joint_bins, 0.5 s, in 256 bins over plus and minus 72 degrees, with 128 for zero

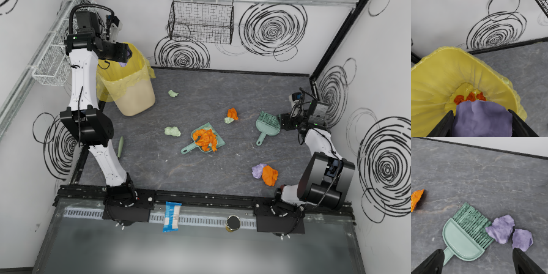R joints -16 78 44 -11 -23 -20, 367 -342 143, 74 19 -65, 25 -97 -1, 72. L joints 11 111 127 -63 17 16, 494 348 334, 69 -18 -70, -22 -97 2, 54. Camera -198 -13 945, 48 2 -88, 6 -100 1

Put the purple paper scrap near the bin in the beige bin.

128 128 128 128 128 128 199 131 131 120 129 128 131 38
